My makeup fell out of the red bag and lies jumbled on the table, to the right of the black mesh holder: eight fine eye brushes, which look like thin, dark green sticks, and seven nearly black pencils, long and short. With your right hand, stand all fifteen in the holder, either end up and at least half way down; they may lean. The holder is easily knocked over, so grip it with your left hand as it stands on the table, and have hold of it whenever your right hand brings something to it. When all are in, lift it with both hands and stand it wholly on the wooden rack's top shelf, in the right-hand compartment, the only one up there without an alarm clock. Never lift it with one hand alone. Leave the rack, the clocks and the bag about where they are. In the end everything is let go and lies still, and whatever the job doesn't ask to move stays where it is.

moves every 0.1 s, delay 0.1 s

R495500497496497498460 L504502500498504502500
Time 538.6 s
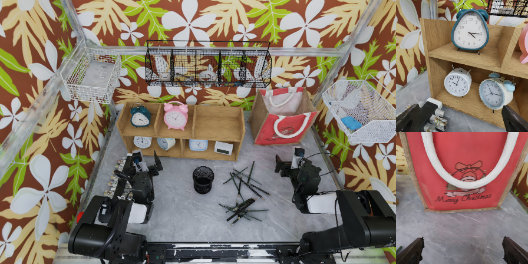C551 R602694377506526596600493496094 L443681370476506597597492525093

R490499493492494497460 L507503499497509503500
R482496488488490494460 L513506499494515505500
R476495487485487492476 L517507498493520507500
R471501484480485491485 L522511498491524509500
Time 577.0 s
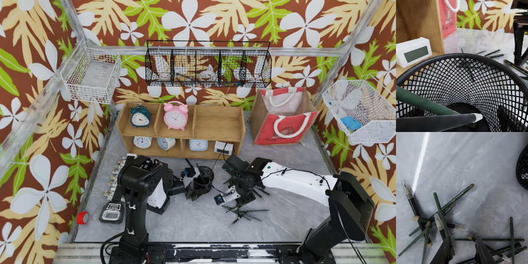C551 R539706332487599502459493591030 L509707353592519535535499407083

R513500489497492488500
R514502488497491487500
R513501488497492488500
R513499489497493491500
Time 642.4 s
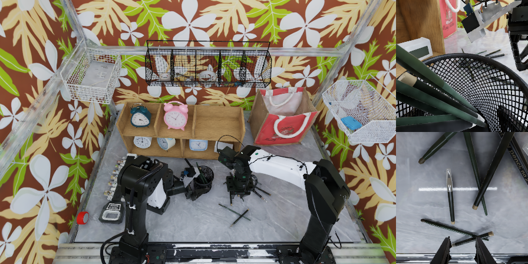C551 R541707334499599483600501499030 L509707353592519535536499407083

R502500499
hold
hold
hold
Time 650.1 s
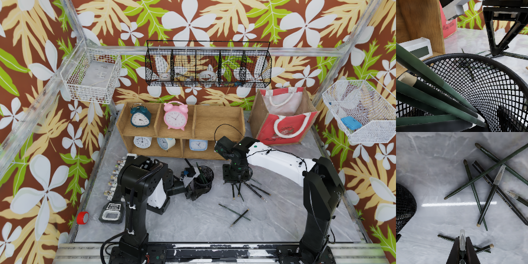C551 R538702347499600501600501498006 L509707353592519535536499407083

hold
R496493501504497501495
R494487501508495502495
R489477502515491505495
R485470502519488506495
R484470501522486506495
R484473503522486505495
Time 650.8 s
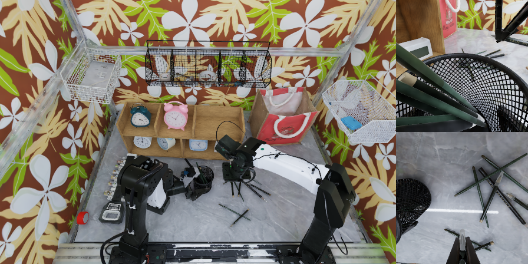C551 R535693347493599514600506505006 L509707353592519535536499407083

R484475504523486505495
R483474506523486505495
R483473507524485505495
R481471508525485506495
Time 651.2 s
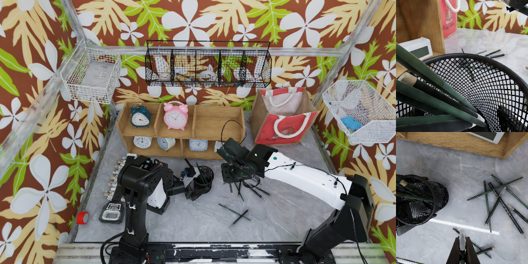C551 R531683346484593534598510519006 L509707353592519535536499407083

R480471508526485506495
R479469508526486506495
R478468508526486506495
R477466509526486506495
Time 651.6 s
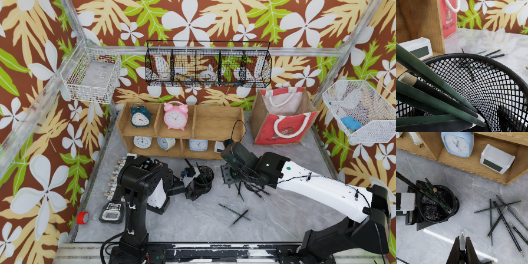C551 R526673347472582550593511535006 L509707353592519535536499407083

R475468510526486507495
R473470511526486507495
R465480516525487507495
R457488521524487507495
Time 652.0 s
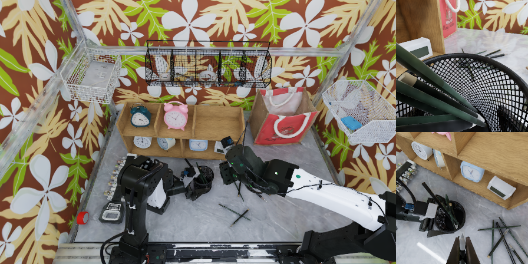C551 R521664348460567562587507549006 L509707353592519535536499407083

R452500525521489507495
R449512526519490505495
R458514521514492504495
R468521514512494504495
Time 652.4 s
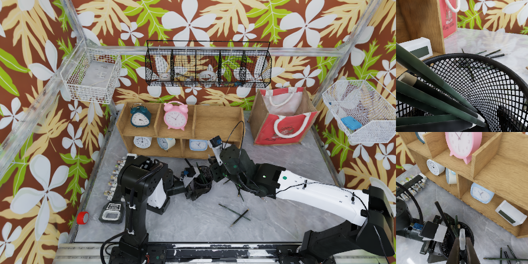C551 R510665354451554568582501557006 L509707353592519535536499407083

R476525509510495505495
R483536503508496505495
R488544500506497503495
R490532499505497504495
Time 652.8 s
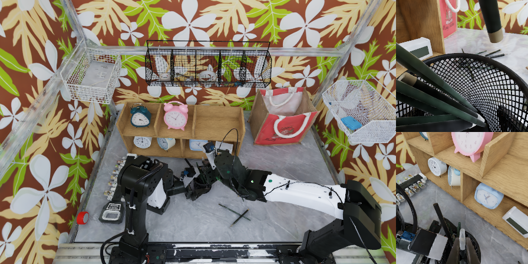C551 R507675356449550570580498560006 L509707353592519535536499407083

R491528498505498505495
R491529498505498505495
R492525498504498504495
R494526497503498503495
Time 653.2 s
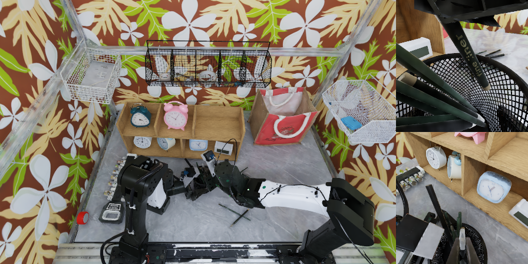C551 R507686356448549570580499560006 L509707353592519535536499407083

R494520498504498503495
R494515498504498503495
R494512498503498502495
R494506498503498502515
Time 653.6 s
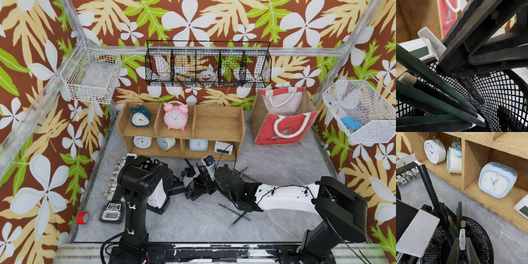C551 R507691355447548570580499561006 L509707353592519535536499407083

R494504498503498502515
R495506498502498501512
R496507497
R497507498
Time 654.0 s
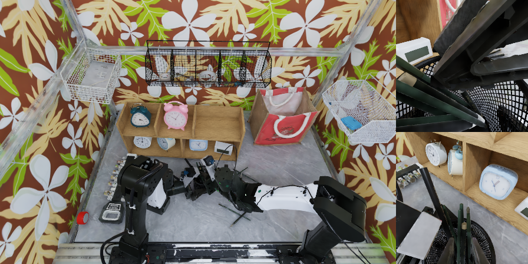C551 R506691355446546571579499561020 L509707353592519535536499407083

R498504498
R504494492501497499500
R510486485500495496500
R516482477499490492500
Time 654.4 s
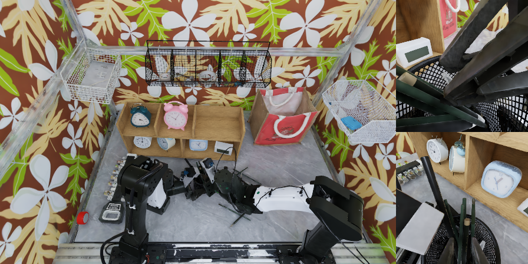C551 R506693354446547570578497562020 L509707353592519535536499407083

R518478472499486490500
R518490471497482486511
R518507470496480481511
R518518470494478478506
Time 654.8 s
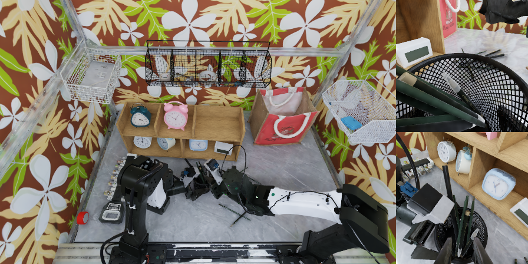C551 R510685348442549565570491571027 L509707353592519535536499407083

R519520470494477477500
R520517471494477478500
R520513472495477479500
R519510472495477480500
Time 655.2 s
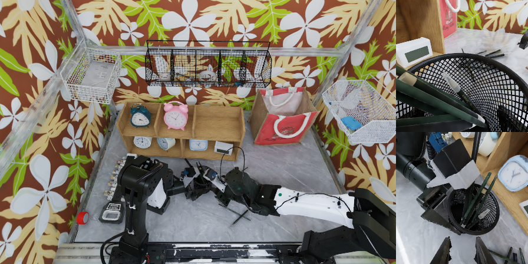C551 R515691340442564550551481584030 L509707353592519535536499407083

R517505473495477481500
R516502474495477482500
R517501474495477482500
R518502473495477482500
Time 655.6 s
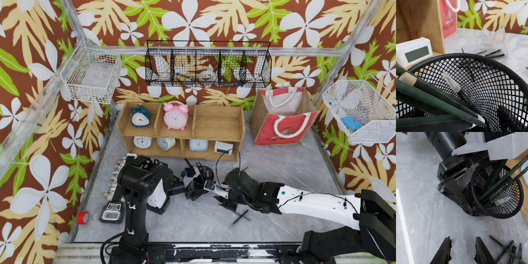C551 R519695333447577536527475593030 L509707353592519535536499407083

R520503472495477481500
R520503472495477481500
R521504471494478481500
R520507470494477480500
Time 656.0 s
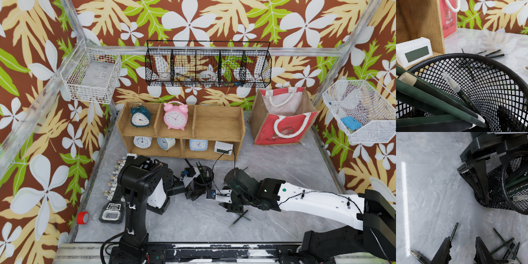C551 R523697327455586525503474596030 L509707353592519535536499407083

R520510469493477479500
R520512471493477479500
R520512472493478479500
R520512474493478479500
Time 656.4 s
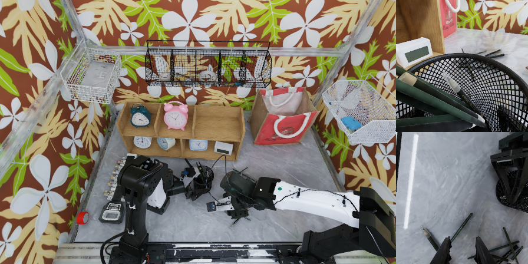C551 R527700321468594515478478595030 L509707353592519535536499407083

R519511476493479480500
R517506481494484484500
R517504484495486485500
R516502485496488487500
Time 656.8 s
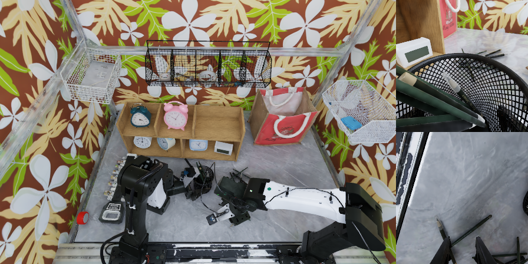C551 R530705316482598506457486589030 L509707353592519535536499407083

R515502487496489487500
R516502487496490488500
R516501488496491488500
R515501488496491488500
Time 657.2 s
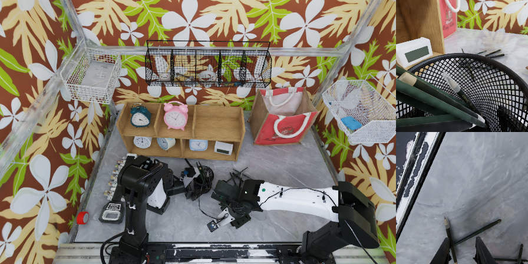C551 R531707313489599504446491584030 L509707353592519535536499407083

R515501489496492488500
R513499491496494490500
R513497492497497492500
R512495494497498494500
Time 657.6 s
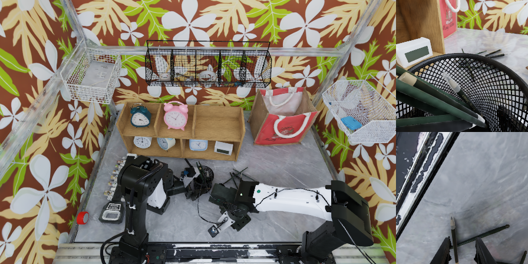C551 R532708312495600503440495580030 L509707353592519535536499407083

R511495494497499494500
R511495494497500495500
R510495494497500495500
R510496495497500495500
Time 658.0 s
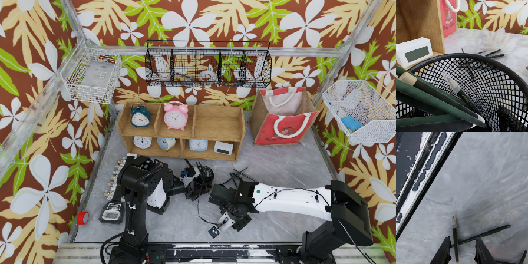C551 R533708312497600503439496579030 L509707353592519535536499407083

R508497495497500496500
R506498496498500497500
R504500497
R502500498
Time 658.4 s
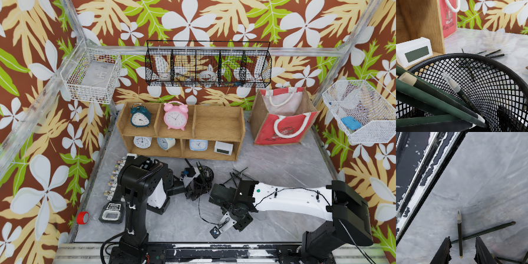C551 R535707311501600501439500579030 L509707353592519535536499407083

hold
hold
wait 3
R499503499499500501495
R500506499499499501495
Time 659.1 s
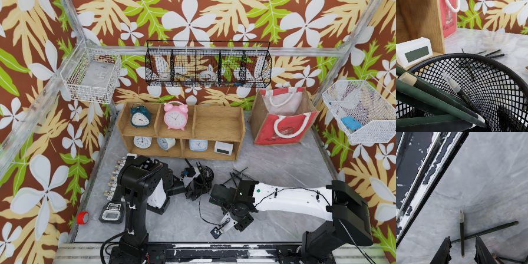C551 R535707310501600500439501579029 L509707353592519535536499407083

R501509499
R502511499
R505514498500498499500
R505514498
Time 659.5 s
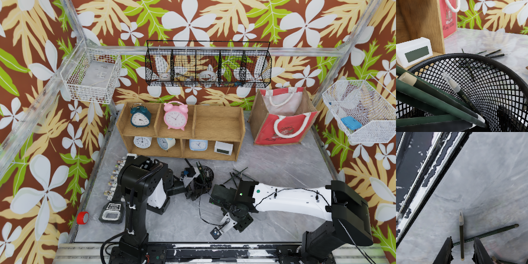C551 R535708310500600500438500578026 L509707353592519535536499407083

R504513499
R503513499
R502514500
R503515499
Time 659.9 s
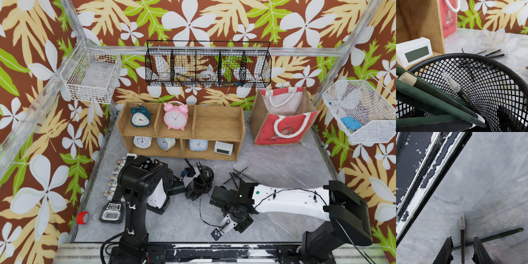C551 R535710310500600500437500578026 L509707353592519535536499407083

R503515499
R503515499
R503515499
R503516499
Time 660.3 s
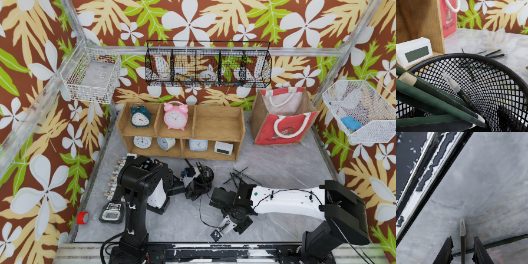C551 R535713310500600500437500578026 L509707353592519535536499407083

R503515500
R503514500
R503514500
R503515500
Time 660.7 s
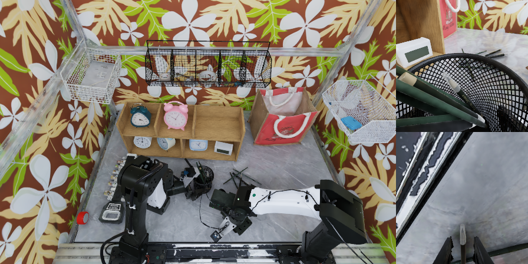C551 R535716310500600500437500578026 L509707353592519535536499407083

R503515499
R503515499
R503515500
R500500500500500500500
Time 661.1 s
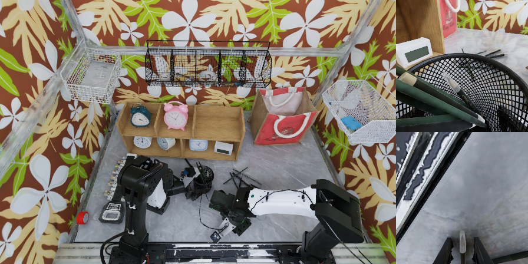C551 R535718310500600500437500578026 L509707353592519535536499407083

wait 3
R499501500500500500484
R499501500500500500484
R499501500500500500491
hold
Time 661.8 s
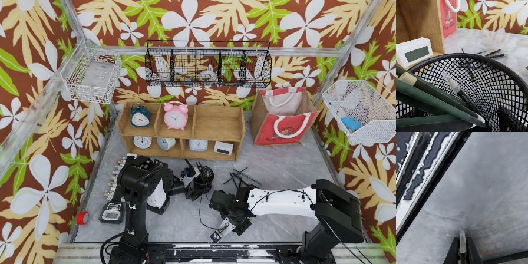C551 R535718310500600500437500578010 L509707353592519535536499407083

hold
hold
R499500501500500501491
R499500501500500501491
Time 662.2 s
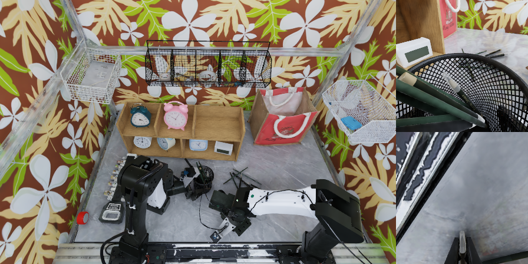C551 R535718310500600500437500578007 L509707353592519535536499407083

R500489500500500500495
R500478500500500500495
R500465500500500500495
R503456499
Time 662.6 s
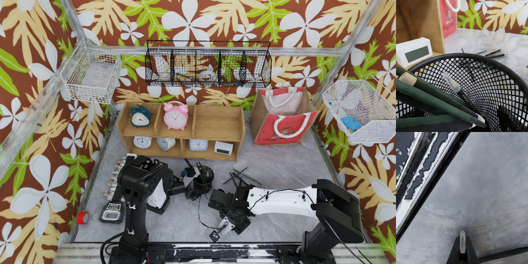C551 R534716310500600500437500578006 L509707353592519535536499407083

R506457498
R509462497
R511477495
R512487495
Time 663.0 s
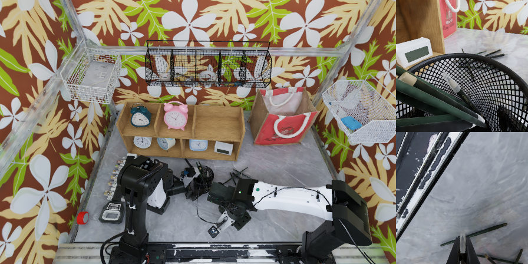C551 R532705311498600501437498578006 L509707353592519535536499407083

R510492496
R507492497
R505492498
R504492498
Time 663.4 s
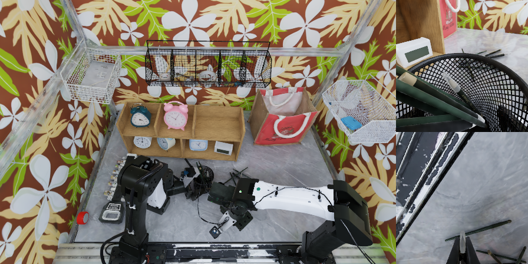C551 R534704310501600499437501577006 L509707353592519535536499407083

R503493499
R502496499
hold
hold
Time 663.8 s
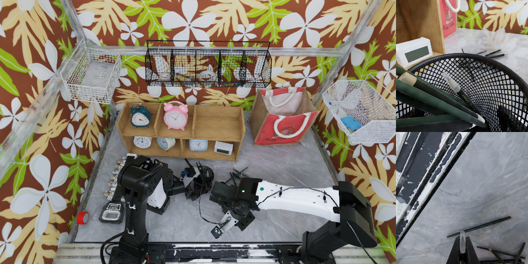C551 R535702310500600500437500577006 L509707353592519535536499407083

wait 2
R497495504500503505495
R494490509499506509495
R490483515499511514495
R487480520499514518495
R484478522498516521495
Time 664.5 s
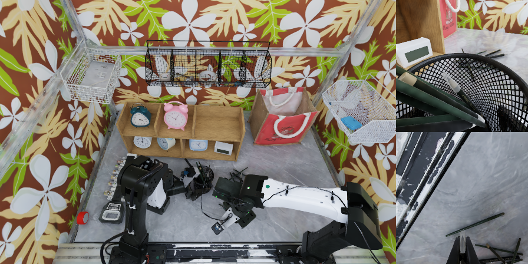C551 R534698312492600499441496581006 L509707353592519535536499407083

R481476523498516523495
R481476522498516523495
R480477522498516523495
R479477522497516523495
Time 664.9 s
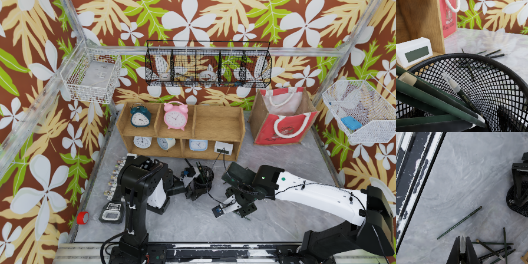C551 R531690318472596501457486589006 L509707353592519535536499407083

R480478523497516524495
R480478523497516524495
R480477524497516524495
R478475525498516525495
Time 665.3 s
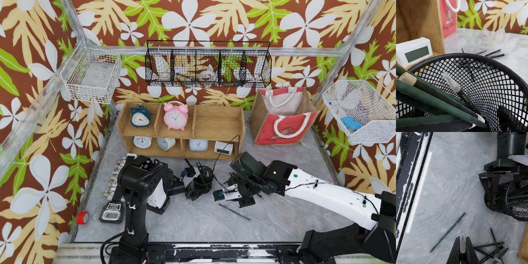C551 R526683324452588505475481595006 L509707353592519535536499407083

R478474526498517525495
R479473526498517526495
R479471528498517526495
R479469529499517527495
